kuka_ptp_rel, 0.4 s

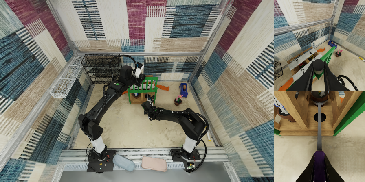R joints 45 102 58 -9 29 35, 361 -62 63, 71 2 -71, 1 -100 -2, 21. L joints -32 101 109 -29 12 4, 433 -4 383, 67 -66 -35, -70 -72 1, 22. Camera -124 30 897, 64 1 -77, -1 -100 -2

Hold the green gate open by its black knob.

R: PTP_REL {A1 -0.02, A2 0.14, A3 0.21, A4 -0.21, A5 -0.01, A6 -0.01}
R: GRIP(0.0)
L: GRIP(0.0)
